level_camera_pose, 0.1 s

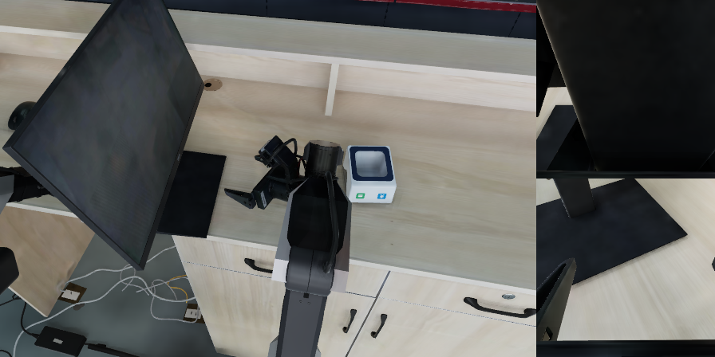R -54 615 522, -83 23 51, 54 5 84, 105. L -212 583 530, 99 0 -12, -12 0 -99, 46. Camera 690, -1 77 64, 100 1 0
R486654380417523551554505584105 L447646383599500488488500401046

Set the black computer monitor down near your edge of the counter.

R490653381421527556559504581106 L446638382599497488488507401000
